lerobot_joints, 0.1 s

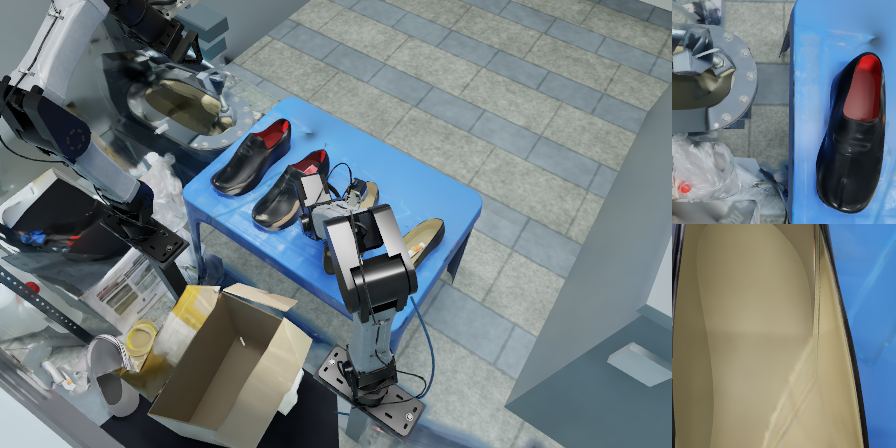R joints 54 98 49 -21 30 44, 268 -87 35, 58 -5 -81, 4 -99 10, 91. L joints 13 76 99 -84 7 10, 275 353 318, 49 -1 -87, 1 -100 2, 92. Camera -226 -368 943, 45 29 -84, 57 -82 2
{"right_j1.pos": 53.9, "right_j2.pos": 97.7, "right_j3.pos": 48.7, "right_j4.pos": -20.7, "right_j5.pos": 30.1, "right_j6.pos": 44.0, "right_grip.pos": 99, "left_j1.pos": 12.6, "left_j2.pos": 76.4, "left_j3.pos": 98.8, "left_j4.pos": -83.8, "left_j5.pos": 6.9, "left_j6.pos": 10.5, "left_grip.pos": 100}

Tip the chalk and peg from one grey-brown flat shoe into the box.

{"right_j1.pos": 53.2, "right_j2.pos": 90.7, "right_j3.pos": 61.5, "right_j4.pos": -38.7, "right_j5.pos": 25.3, "right_j6.pos": 45.3, "right_grip.pos": 100, "left_j1.pos": 12.6, "left_j2.pos": 76.4, "left_j3.pos": 98.8, "left_j4.pos": -83.8, "left_j5.pos": 6.9, "left_j6.pos": 10.5, "left_grip.pos": 100}
